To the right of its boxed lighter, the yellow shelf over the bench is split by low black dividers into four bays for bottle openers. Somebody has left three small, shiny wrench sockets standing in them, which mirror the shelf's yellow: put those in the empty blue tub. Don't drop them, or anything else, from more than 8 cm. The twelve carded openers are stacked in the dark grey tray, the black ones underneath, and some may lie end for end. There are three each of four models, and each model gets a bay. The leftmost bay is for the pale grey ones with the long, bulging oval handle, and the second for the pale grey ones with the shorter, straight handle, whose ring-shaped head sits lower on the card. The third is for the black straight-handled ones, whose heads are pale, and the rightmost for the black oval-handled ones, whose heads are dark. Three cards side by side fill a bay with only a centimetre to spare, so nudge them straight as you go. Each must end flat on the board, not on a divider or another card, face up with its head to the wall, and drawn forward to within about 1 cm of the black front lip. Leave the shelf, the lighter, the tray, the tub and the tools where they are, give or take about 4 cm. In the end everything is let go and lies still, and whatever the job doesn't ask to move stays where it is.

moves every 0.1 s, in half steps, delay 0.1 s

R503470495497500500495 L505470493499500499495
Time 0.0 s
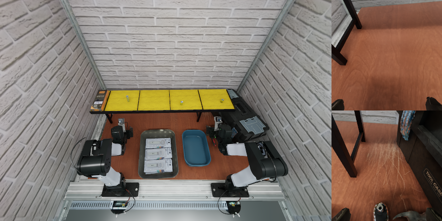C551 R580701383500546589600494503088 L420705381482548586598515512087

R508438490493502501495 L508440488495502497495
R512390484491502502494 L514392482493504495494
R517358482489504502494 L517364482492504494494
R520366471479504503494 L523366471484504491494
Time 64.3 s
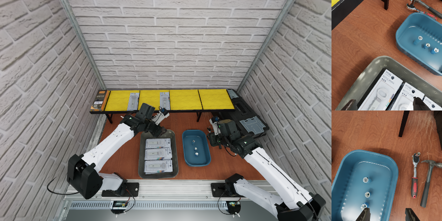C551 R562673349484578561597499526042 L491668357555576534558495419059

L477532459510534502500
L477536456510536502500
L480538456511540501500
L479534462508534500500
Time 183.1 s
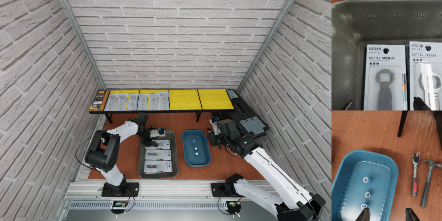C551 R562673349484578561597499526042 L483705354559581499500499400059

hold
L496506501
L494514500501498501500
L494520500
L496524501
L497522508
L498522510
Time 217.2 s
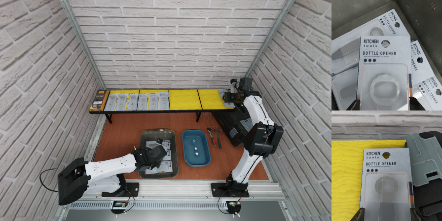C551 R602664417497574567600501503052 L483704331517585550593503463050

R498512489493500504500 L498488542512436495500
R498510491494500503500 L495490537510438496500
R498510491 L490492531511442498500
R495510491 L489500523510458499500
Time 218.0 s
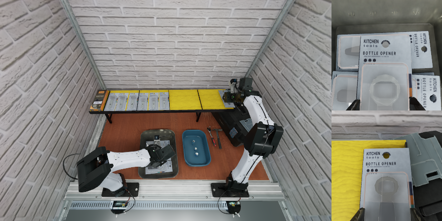C551 R602664417497574567600501503052 L484707337499584555600500501050

R498510491 L492508510508494503500
R498510491 L490510509507496505500
R499510493 L491512508508496503500
R499510493 L492508510507498505500
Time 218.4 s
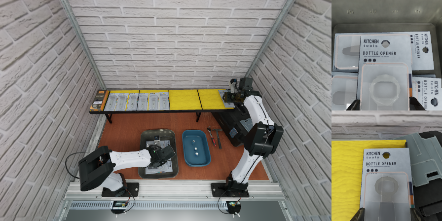C551 R602664417497574567600501503052 L484709337499583555600500502050

R498510491 L492504510507496505500
R498508491 L492498510507498505500
R499510493 L492498510507498505500
R499510493 L491496508507498505500
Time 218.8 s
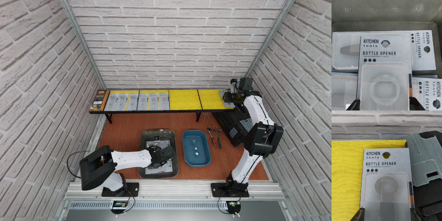C551 R602664417497574567600501503052 L484710337499583555600500502050

R499510493 L490498509507498505500
R499510493 L490498507505498506500
R499510493 L491498505504498504500
R498510491 L496498504
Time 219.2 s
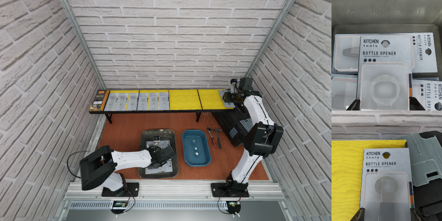C551 R602664417497574567600501503052 L483709338498582557600501503050

R499510493
R499510493
R499510493
R498510491
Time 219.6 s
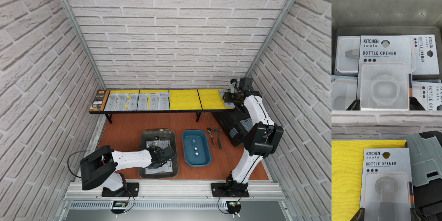C551 R602664417497574567600501503052 L483709338497581558600502503050

R499510493
R500490497499502501500 L499500499500500500514
R500474500500502500500 L500500500500500500509
R500472500
R500470500
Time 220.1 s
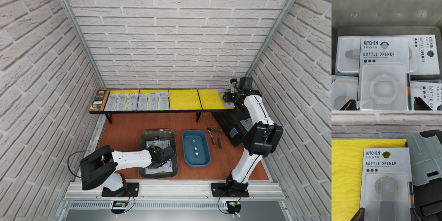C551 R602664417496576565600502503052 L483709338497581558600502503059

R496472501507502499500
R489472502509502498500
R484474503510502496500 L504470502
R476474503510502496500 L508440503
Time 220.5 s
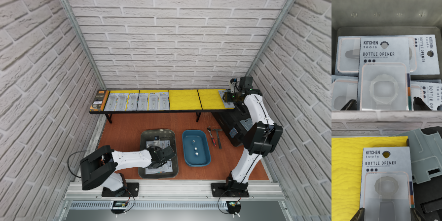C551 R602664416496577564600503504052 L482709338496582558600503503059

R477474502510502496500 L511442503
R479474503509502498500 L499428501
R480474502508502500500 L482426495
R480474502508500500500 L475412493
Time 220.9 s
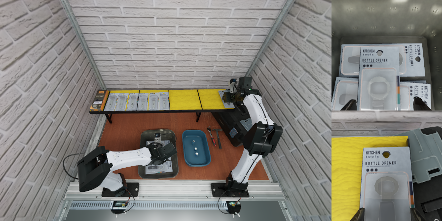C551 R601664416497577564600501503052 L484700339497581558600502503059

R480474502508500500500 L482430495
R480474502508500500500 L458452498497518503500
R483474502508500500500 L432470499497534505500
R494460514516500497500 L414478500496546504500
